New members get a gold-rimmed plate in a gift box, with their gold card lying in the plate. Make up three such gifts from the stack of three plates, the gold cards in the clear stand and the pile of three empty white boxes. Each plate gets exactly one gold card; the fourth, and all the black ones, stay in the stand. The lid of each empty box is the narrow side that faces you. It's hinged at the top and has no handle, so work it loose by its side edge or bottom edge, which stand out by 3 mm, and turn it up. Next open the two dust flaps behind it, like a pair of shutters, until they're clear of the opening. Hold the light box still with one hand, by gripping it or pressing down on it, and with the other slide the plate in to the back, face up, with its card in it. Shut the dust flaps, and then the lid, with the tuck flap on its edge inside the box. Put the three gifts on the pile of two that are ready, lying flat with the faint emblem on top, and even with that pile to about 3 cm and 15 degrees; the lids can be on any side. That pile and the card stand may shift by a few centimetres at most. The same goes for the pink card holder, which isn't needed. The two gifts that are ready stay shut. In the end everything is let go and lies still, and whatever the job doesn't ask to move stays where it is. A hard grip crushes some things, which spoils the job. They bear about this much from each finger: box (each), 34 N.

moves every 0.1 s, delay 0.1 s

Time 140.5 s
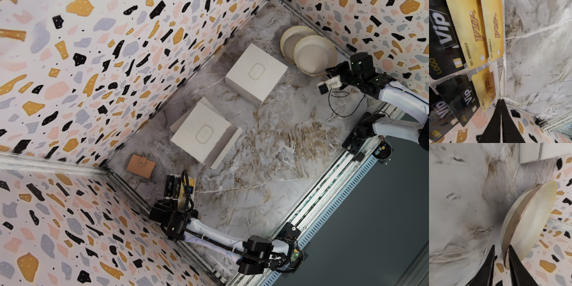C581 R625774375464577553453437561022 L473768224498600500598502482000

L503463502
L504478500
L503489500
L500494500
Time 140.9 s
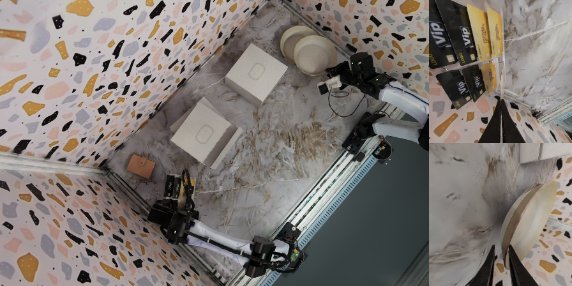C581 R625774375464577553453437561023 L474760224497600500598502482000

L498493501
L497493502
L496494502
L497496502
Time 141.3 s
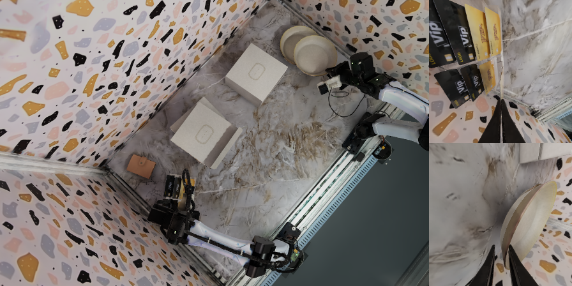C581 R625774375464577553453437561023 L474759224497600500598503482000

L499498501
hold
hold
R498499502500500500477
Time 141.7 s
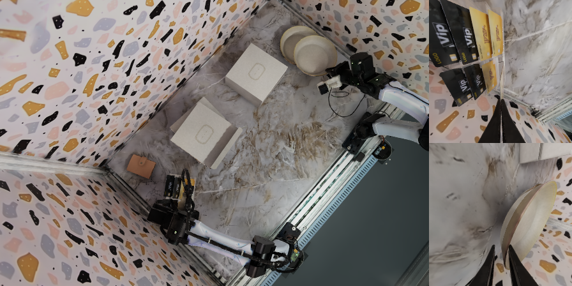C581 R625774375464577553453437561023 L474758224496600500598504483000

R496498504500500500477
R496498504501500500491
R496495504
R497495504
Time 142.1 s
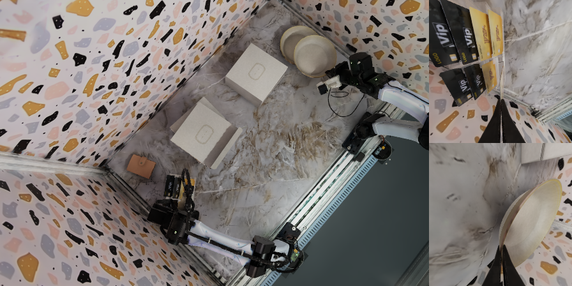C581 R625774375465578552453437562003 L474758224496600500598504483000

R498495504
R498485504500500500497
R498474504499500501497
R498464503498501501497
R497456505499501502497
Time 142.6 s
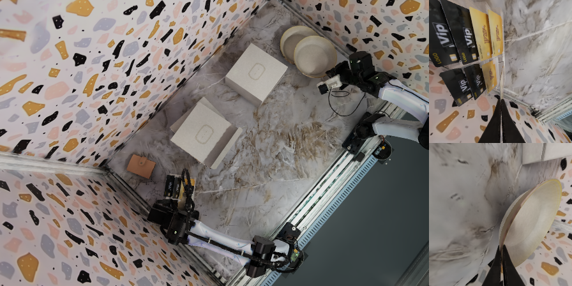C581 R626773374467581548451442565003 L474758224496600500598504483000

R498453497501500504497
R500453486502499505497
R504464471502498505497
R504473463502498505497
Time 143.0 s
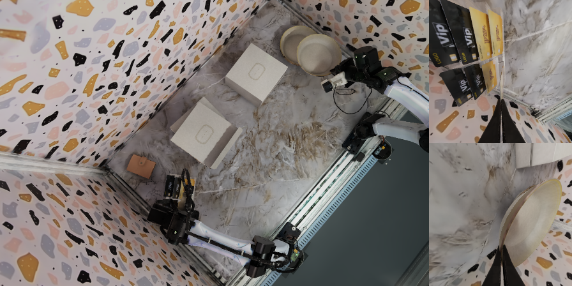C581 R627763370467582546450443565003 L474758224496600500598504483000

R504481464502498505497
R501489462502498504497
R499494461501498502497
R496494464501498502497
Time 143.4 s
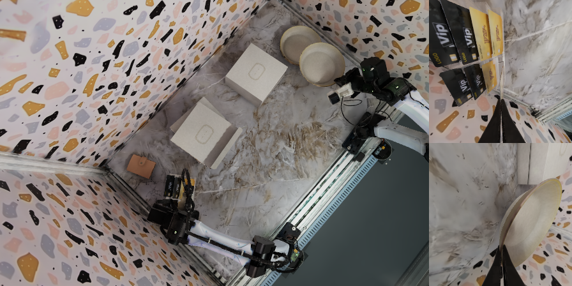C581 R626760356462581544446442561003 L474758224496600500598504483000

R492492467501499503497
R489491469502501503497
R488491471502501503497
R487491475502503504497 L514500496501498500500
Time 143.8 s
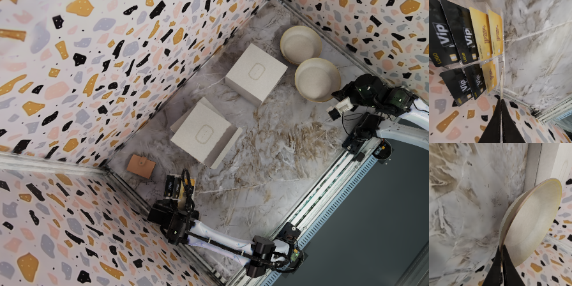C581 R622761341458583538438444555003 L474758224496600500598504483000

R487489480503505504497 L529499493501497499500
R483487481504505505497 L541498491502496498500
R485484489504506507497 L530496495502496500500
R482482490503506508497 L529498498503495499500
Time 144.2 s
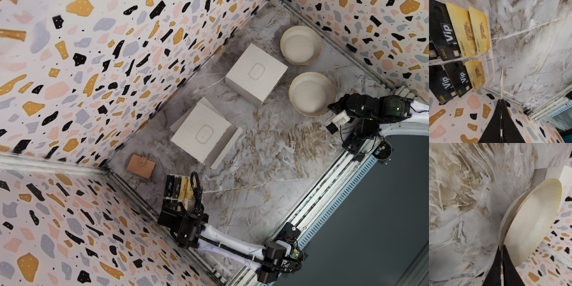C581 R618763330459585534432447550003 L486756220498600500599502485000

R478478489504506510497 L532501501504494497500
R473476482504503510497 L540503500504492495500
R476477487503504510497 L531501501504493496500
R475478486503504510497 L530497508505490495500
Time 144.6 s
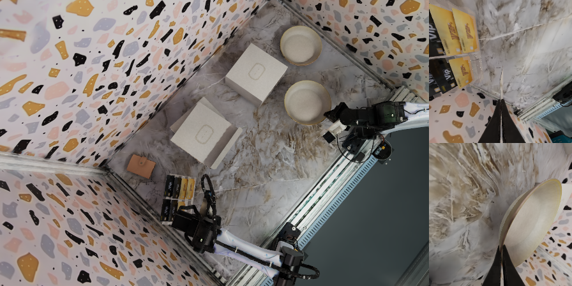C581 R613763322459585532429448547003 L496755219498600502600502490000

R473478483503503510497 L532496514506486493500
R470476478503501510497 L536497517507485491500
R467477475502501511497 L536495519507483489500
R466477474501501511497 L533493521508481488500
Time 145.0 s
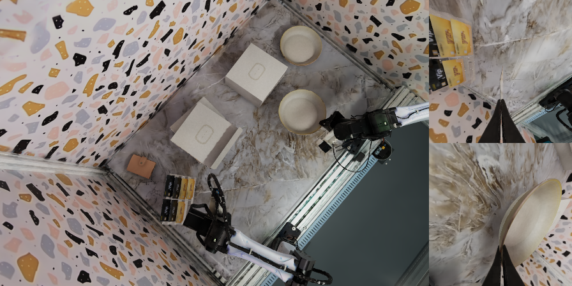C581 R608763313458586531426448544003 L505751224500600508600500502000

R466477475501501512497 L529494521507481488500
R464477473501500512497 L527493523507481488500
R463477472501500512497 L526492525507480488500
R464478472500500512497 L523491524507481488500
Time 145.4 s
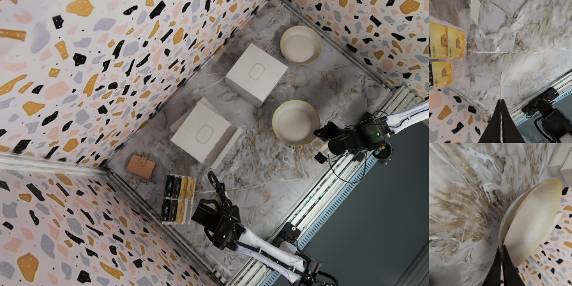C581 R601762302457586528423449539003 L513748230505599515598492518000

R463478471500499512497 L521490526508480489500
R462477470500499511497 L519487527508480489500
R463477471500499511497 L517486527508481490500
R461478470500498511497 L517485528508481490500
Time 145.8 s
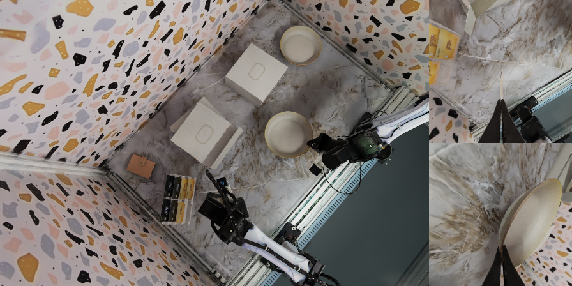C581 R593762291455586525421449534003 L519745237510597522593482533000

R462479470500498511497 L517486528508480489500
R462479472500498510497 L516487528508481490500
R460479471500498510497 L515486529509481490500
R459478471499498510497 L515485530509480490500
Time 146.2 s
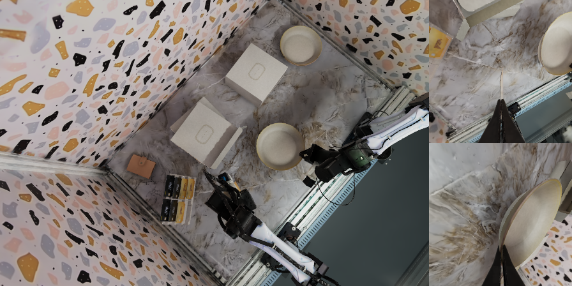C581 R585761281453586522420448530003 L525741244514595529584473547000

R460478472499498510497 L512485530509481491500
R458479472500498510497 L512484532509481491500
R456479472500498509497 L511484533510480491500
R457480474500498508497 L510484532510481492500
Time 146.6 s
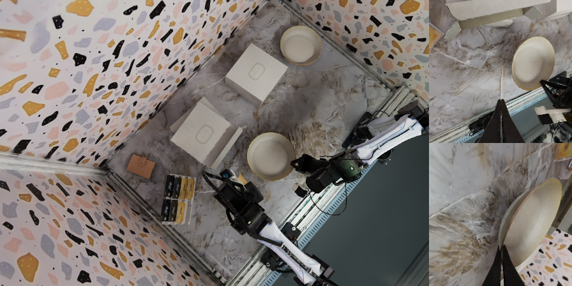C581 R575761272451585520419447527003 L531738251515592537573464558000

R457480476500499508497 L510484532510480492500
R458481477500499507497 L511484533509480491500
R460481478500499507497 L510487532509481491500
R472482487500499506497 L509497533509481491500
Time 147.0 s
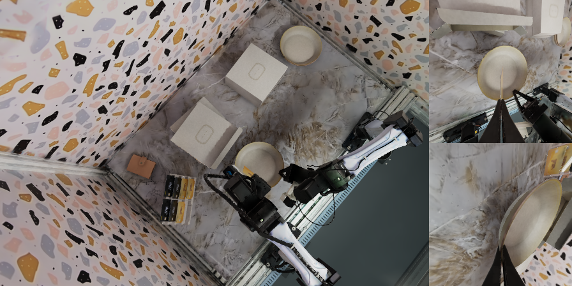C581 R562760263449584518420446526003 L537733259513588546560456567000

R485483496501500505497 L509506534509480491500
R493482501501501505497 L504520526507485493500
R492482502500501505497 L497525520506490496500
R491482501500501506497 L491524515505494499500
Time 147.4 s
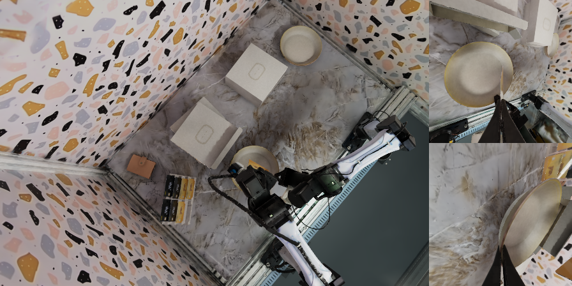C581 R561760262449584518419446525003 L542738264513585551546450573000

R491482501500501506497 L490514514505496501500
R492483501500501506497 L490510513505498502500
R494487502500501505497 L491510511505499502500
R496491503501501504497 L493512509504499501500
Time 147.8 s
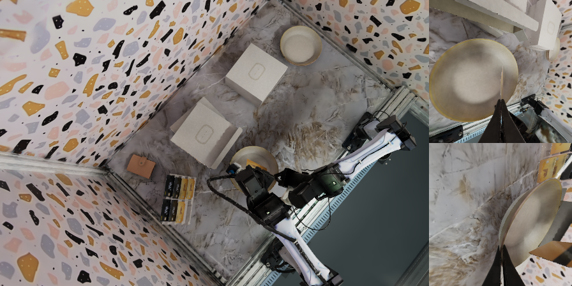C581 R559758261447583517421444525003 L541742265512584552544448573000

R497493503501501503497 L493512508503499501500
R497493501 L493510508503500501500
R498494500 L493509508503500501500
R499495500 L493510507503500501500
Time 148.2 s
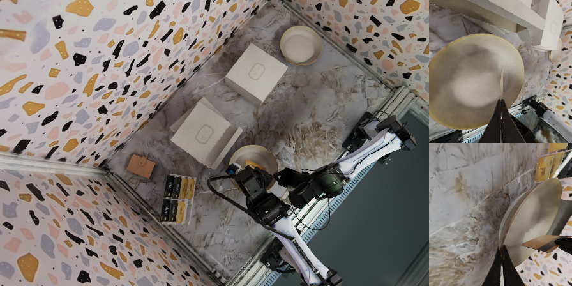C581 R559757262446582519422443525003 L541746265512584552544448574000

R500497500 L494510507503500501500
R500498500 L494507507503500501500
R500498500 L494503507503500501500
R500498500 L494501507503500501500
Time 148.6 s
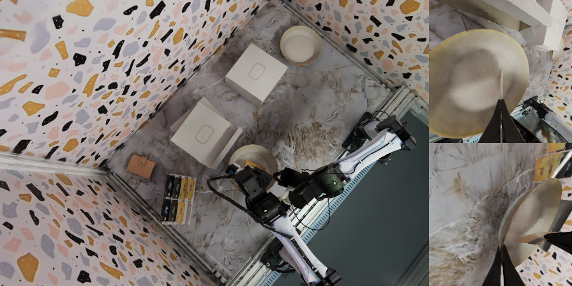C581 R559757262446582519422442525003 L540748266512584552544448574000

R500498499 L494501507503500501500
R500498499 L495501506503500501500
L495501506503500501500
L496502505
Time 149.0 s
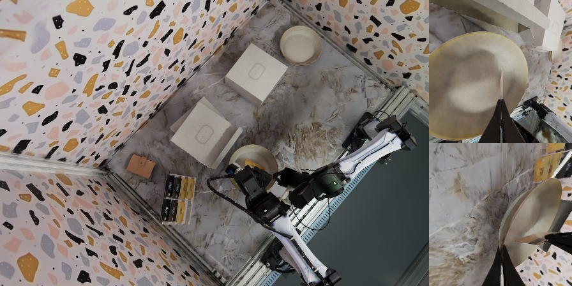C581 R559756262445582519422442525003 L540748266511584554544448573000

L498502504
L499502503
L499502501
L500502500
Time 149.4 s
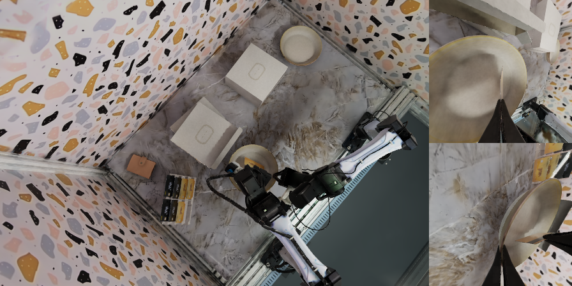C581 R559756262445581519423442525003 L540748267511583555545446571000

L500502500
L500502500
L499503500
L500502499
L500502499
hold
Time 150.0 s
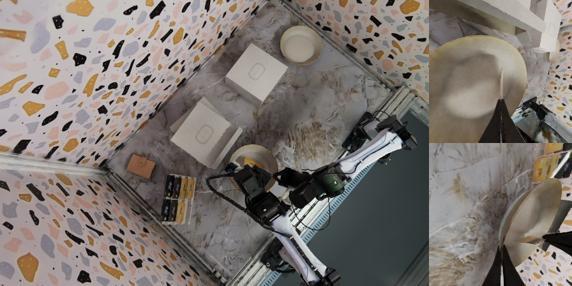C581 R559756262445581519423442525003 L540748268511583555545446572000

hold
L500501499499500500516
L500501499499500500516
L500501499499500500512
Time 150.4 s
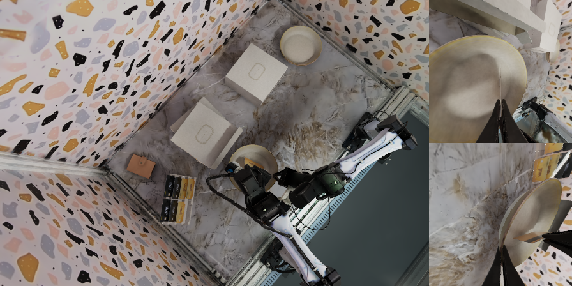C581 R559756262445581519423442525003 L540748268511583555545446572015

hold
hold
hold
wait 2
L499489494
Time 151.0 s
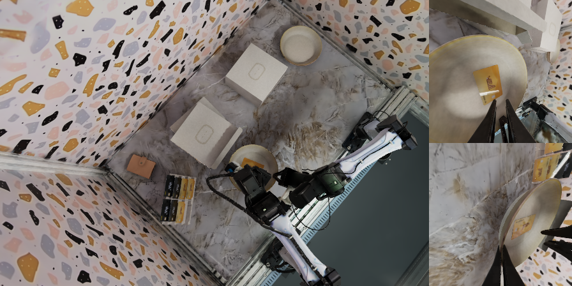C581 R559756262445581519423442525003 L540748267511583555545446572015

L497478489
L496464485
L496454484
L500464487
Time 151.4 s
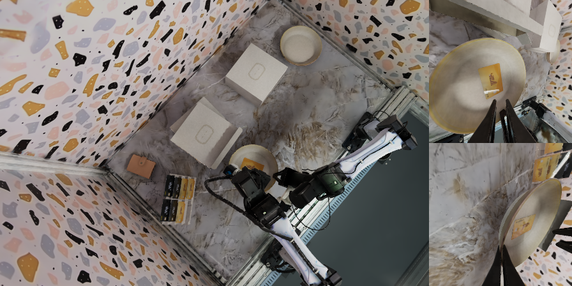C581 R559756262445581519423442525003 L537741264510583554544447573015

L503464486
L505463485
L503454485
L503464489
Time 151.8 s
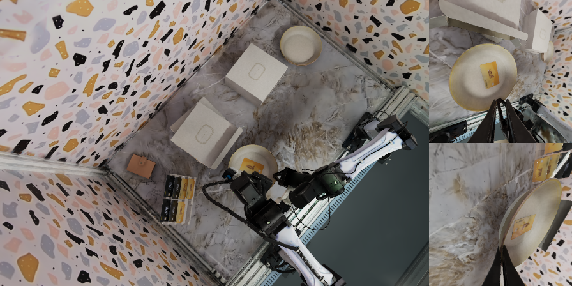C581 R559756262445581519423442525003 L536729261509583555545447572015

L493481500501505503500
L482495512501508507500
L477499517502509510500
L471501523504510513500
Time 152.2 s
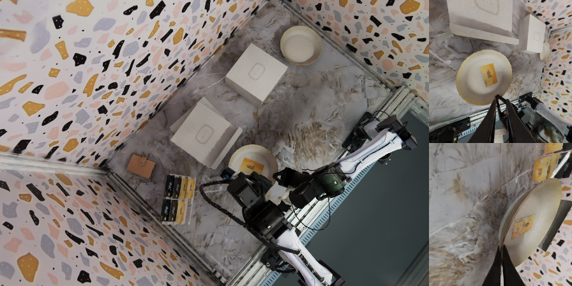C581 R559756262445581519423442525003 L533726263510584554550449570015

L468502526506510517500
L464502529507510519500
L460503532507510521500
L458504534507510522500
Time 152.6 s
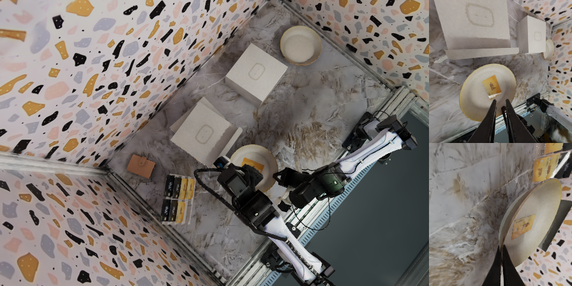C581 R559756262445581519423442525003 L525730270507583555563453562015

L458503534507509522500
L457501534508510522500
L456499535509510523500
L456498535509510523500
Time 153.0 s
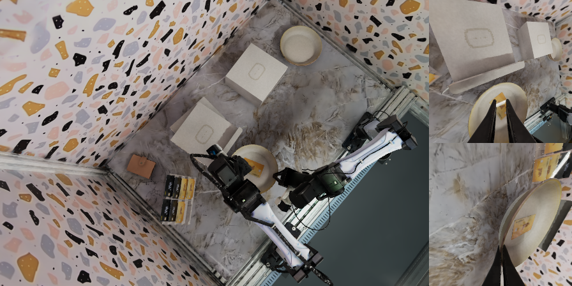C581 R559756262445581519423442525003 L516736279501582558575461553015

L456499535509510523500
L455498535509510523500
L456497535509509523500
L455497535509509523500
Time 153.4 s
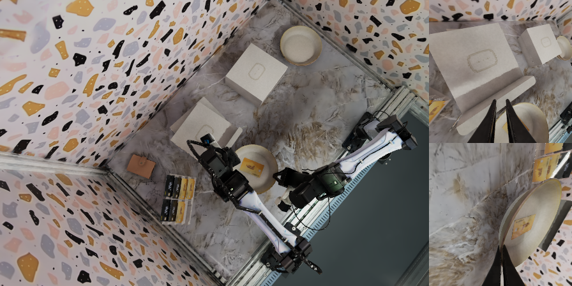C581 R559756262445581519423442525003 L506741288496579561586471543015

L455497536509509524500
L455496535509509523500
R497502502497502496497 L456498534509509523500
R493504503494505491497 L456499534509509523500
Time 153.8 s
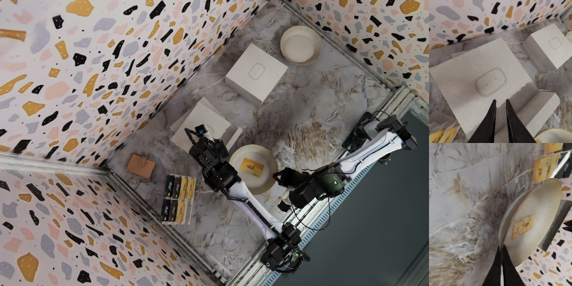C581 R559756262445582518422442525003 L496747297491575565593483533015

R492505503493506489497 L460498531508508521500
R487510509496505490497 L469502524508506517500
R491516514499503490497 L478504516507503513500
R495518512501501491497 L485502510506501510500
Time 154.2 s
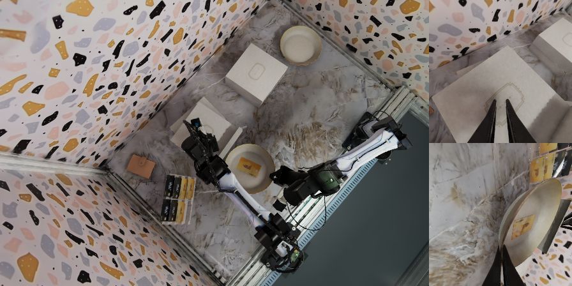C581 R554754263449585515422448534003 L488752303487572569597494525015

R497514508501500493497 L489506507505500508500
R499510503501499495497 L490506506505500506500
R500508501501498496497 L490506506504499505500
R500508501502498496497 L491502505504499505500
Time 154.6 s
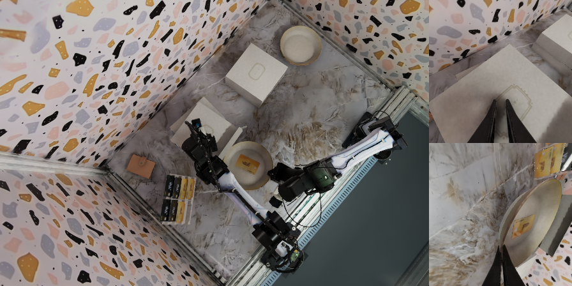C581 R554755264452586515421450535003 L487756304485569570597497523015

R500508502502499496497 L493505503503499503500
R499508502502499496497 L494508501502499503500
R500508502502499497497 L496511499
R500507502501499497497 L497514497
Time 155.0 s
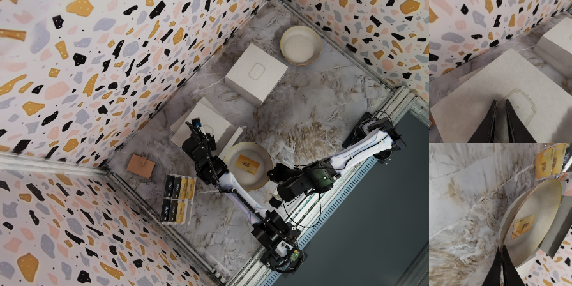C581 R553757264453587515419451534003 L486756306483566573597499523015

R501504502 L499516495
R501502502 L500516493497498498500
L501516492496498497500
L502516491496498496500
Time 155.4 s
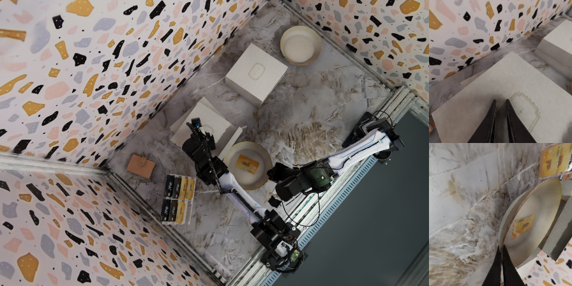C581 R553758265455588515418452533003 L485756307482564575597501523015

L502516491496498496500
L502516491495498497500
L502517491495498497500
L502516491495498496500
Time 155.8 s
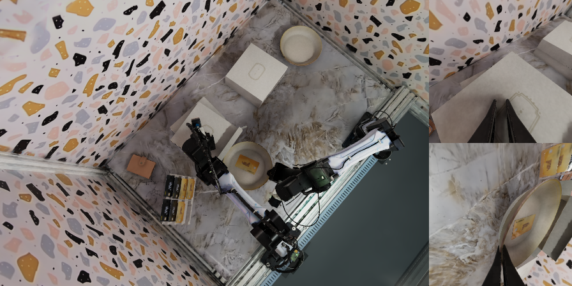C581 R553758265455588515418453533003 L485756307482563576597501522015

L502516492495498496500
L502516492495498496500
L502515492495498496500
L502515492495498496500
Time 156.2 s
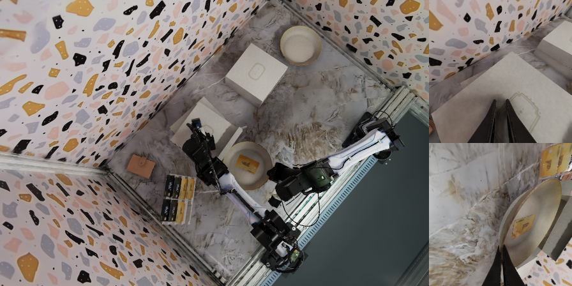C581 R553758265455588515418453533003 L485756307482563576597501522015

L502515492495498496500
L502515492495498496500
L502515492495498496500
L502515492494498496500
L503515492494498496500
L503515492495498496500
R499500502 L503515492495498496500
R498499504 L503515492494498496500
R497499506499500499497 L503515492494498496500
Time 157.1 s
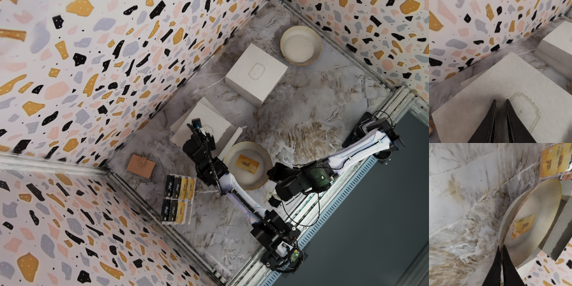C581 R553758265455588515418453533003 L485756307482562576597502522015

R497498507 L502515492494498496500
R498498505 L502515492494498496500
R499498502 L502515492494498495500
R497498502 L503515492494498495500
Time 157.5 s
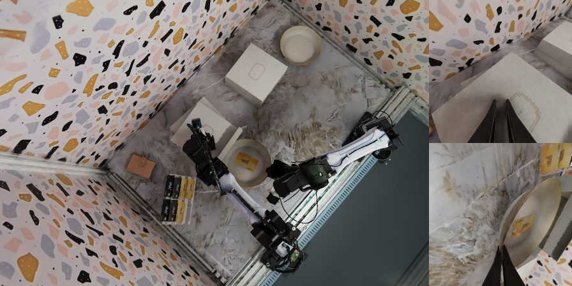C581 R552758267456588515418453534003 L485756307482562576597502522015

R493497504 L502515492494498496500
R490497506 L502515493494498496500
R487496507 L502515493494498496500
R486497506501498501497 L502515492494498496500
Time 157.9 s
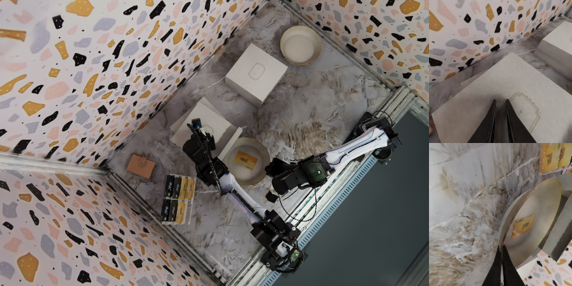C581 R551757269456589515418454534003 L485756307482562576597502522015

R487498505501498502497 L502515492494498496500
R487500504502498502497 L502515492494498495500
R485500504502498503497 L502515492494498495500
R482501505502499505497 L502514493495498496500
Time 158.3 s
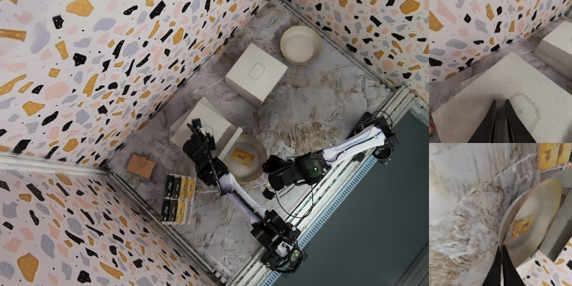C581 R549758272456589516418454533003 L485756307482562576597502522015

R480500506502499506497 L502514493495498496500
R480500506502499507497 L502514493495498496500
R481502507503500506497 L502514493495498496500
R481504508503501506497 L502514493495498496500
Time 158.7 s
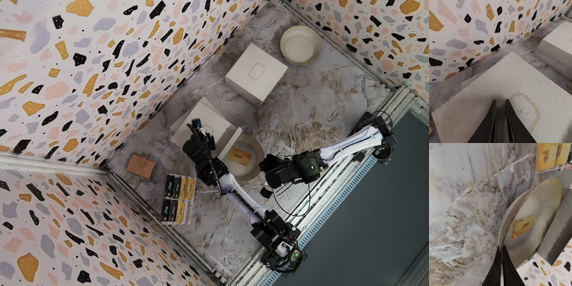C581 R545758273453587515419451532003 L485756307482562576597502522015

R484506508504501505497 L502514493495499496500
R487507507504500505497 L502513493495499496500
R488507506504500505497 L502513494495499496500
R488506506503500504497 L502514493495498496500
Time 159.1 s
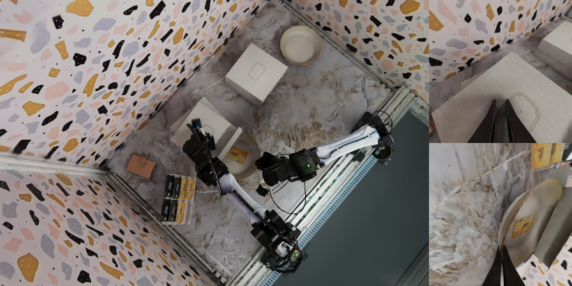C581 R542760275450585518421447531003 L485756306482562576597501522015

R491503504502500503497 L502514494495499496500
R493503503502500502497 L502514494495499496500
R494503501 L502514494495499496500
R495503501 L502513494495499496500
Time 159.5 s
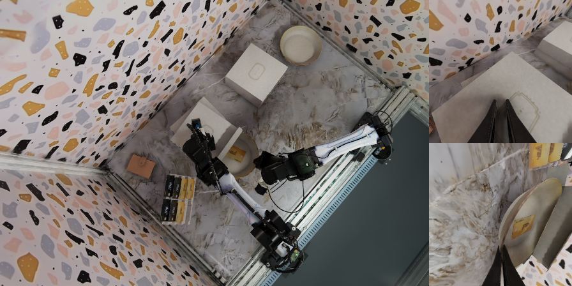C581 R541760276450585518421447530003 L485756306482563576597501522015

R495503501 L502513494495499497500
R495502501 L502514494495499497500
R497502501 L502513494495499497500
R498501501 L502514494495498497500
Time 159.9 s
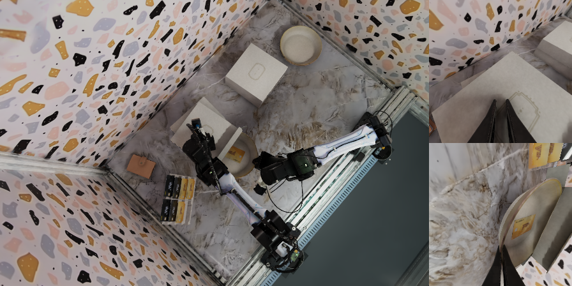C581 R540761276449584519422445530003 L485756306482563576597501523015

L502513494495498496500
L502513494495499497500
L502513494495499497500
L502513494495499497500
L502513494495499497500
R495500503 L502513494495498496500
R490500507 L502513494495498496500
R485500510500500501497 L502513494495499497500
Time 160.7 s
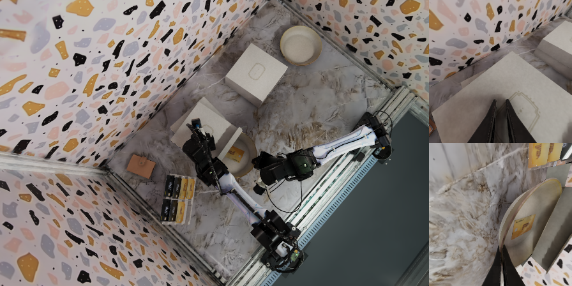C581 R539761277448583520422444529003 L485756306482563576597501523015

R483499511 L502513494495499497500
R482498511 L502514494495499497500
R481498510 L502513494495498497500
R481497511 L502513494495498496500
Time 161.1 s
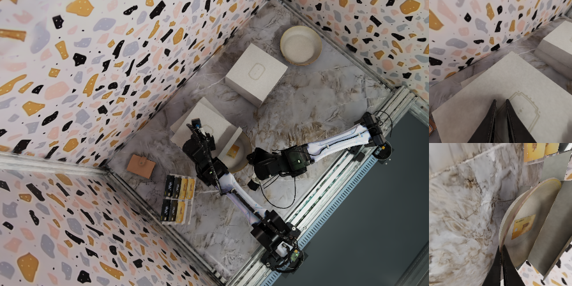C581 R533762281447582521423443529003 L485756306482563576597501523015

R481497512 L502514494495499496500
R482497512 L502514494495499497500
R483497511 L502514494495499497500
R485497510498498498497 L502513494495499497500
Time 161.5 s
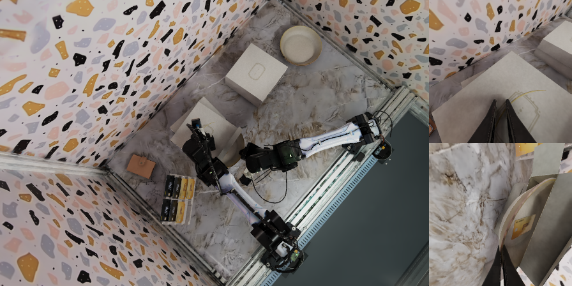C581 R526761286446582522424442530003 L485756306482563576597501523015

R488498508498498498497 L502513494496499497500
R490498506498498498497 L502513495496499496500
R495498502498498498497 L502514494495499496500
R496498502498498498497 L502513495496499497500
